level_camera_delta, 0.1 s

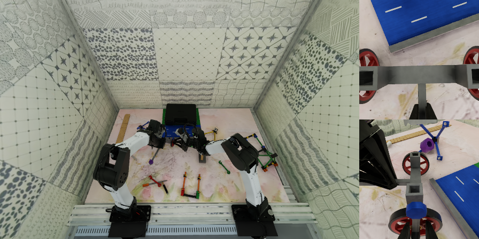R -36 811 487, -90 35 27, 33 13 93, 17. L -127 813 471, 22 92 33, 94 -11 -31, 8. Camera 877, -1 77 64, 100 1 0

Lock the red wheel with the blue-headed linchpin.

R499494500502499502498 L498499501501500501492
